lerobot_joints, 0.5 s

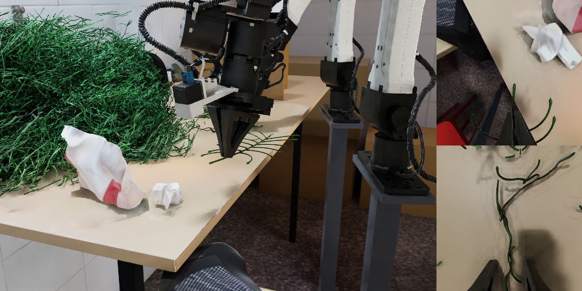R joints 31 90 40 -16 5 13, 282 -77 67, 39 13 -91, 29 -96 -2, 34. L joints 13 87 56 -48 -11 -33, 281 331 131, 15 23 -96, 74 -67 -5, 3. Camera 247 984 337, 7 -95 -29, -100 -7 0
{"right_j1.pos": 31.1, "right_j2.pos": 90.4, "right_j3.pos": 39.7, "right_j4.pos": -15.6, "right_j5.pos": 5.2, "right_j6.pos": 13.3, "right_grip.pos": 36, "left_j1.pos": 13.3, "left_j2.pos": 87.3, "left_j3.pos": 56.3, "left_j4.pos": -47.6, "left_j5.pos": -11.0, "left_j6.pos": -32.9, "left_grip.pos": 3}

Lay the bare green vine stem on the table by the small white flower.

{"right_j1.pos": 31.8, "right_j2.pos": 90.8, "right_j3.pos": 39.2, "right_j4.pos": -12.7, "right_j5.pos": 7.6, "right_j6.pos": 14.6, "right_grip.pos": 36, "left_j1.pos": 15.7, "left_j2.pos": 88.0, "left_j3.pos": 56.2, "left_j4.pos": -43.4, "left_j5.pos": -9.3, "left_j6.pos": -30.0, "left_grip.pos": 0}
